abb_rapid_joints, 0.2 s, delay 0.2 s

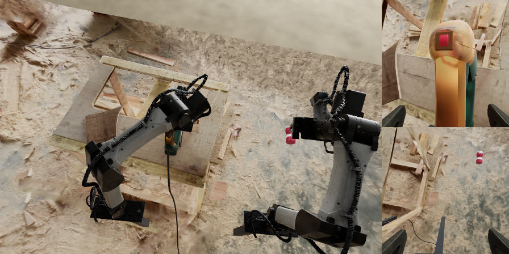R joints -12 77 99 -84 -6 -11, 274 -351 999, 47 1 -88, 1 -100 -1, 94. L joints -46 103 108 -84 -33 -40, 311 114 935, 49 26 -83, 2 -96 -29, 94. Camera -102 14 1655, 47 3 -88, 9 -100 1
T_ROB_R: MoveAbsJ [-12.0,76.9,98.5,-84.4,-6.3,-11.3], vmax, fine, tool0;
T_ROB_R: g_MoveTo 94.0;
T_ROB_L: MoveAbsJ [-46.1,102.9,107.6,-84.5,-32.6,-39.7], vmax, fine, tool0;
T_ROB_L: g_MoveTo 94.0;

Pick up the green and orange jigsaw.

T_ROB_L: MoveAbsJ [-45.2,103.1,106.7,-82.9,-30.3,-38.5], vmax, fine, tool0;
